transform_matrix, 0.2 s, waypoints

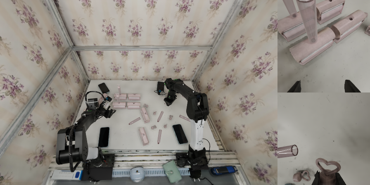R 400 -214 68, -4 -2 -100, 75 -66 -2, 21. L 337 249 106, 58 -50 -64, -62 -78 4, 61. Camera -133 56 875, 63 -2 -77, -2 -100 1
right matrix: 0.661 0.749 -0.041 0.400 0.749 -0.662 -0.015 -0.214 -0.038 -0.020 -0.999 0.068; gripper: 0.021
left matrix: 0.525 -0.621 0.582 0.337 -0.375 -0.783 -0.496 0.249 0.764 0.042 -0.644 0.106; gripper: 0.061

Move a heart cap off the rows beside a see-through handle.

right matrix: 0.636 0.771 -0.002 0.398 0.771 -0.636 -0.010 -0.244 -0.009 0.005 -1.000 0.080; gripper: 0.015
left matrix: 0.533 -0.602 0.595 0.358 -0.370 -0.798 -0.476 0.270 0.761 0.033 -0.648 0.112; gripper: 0.067
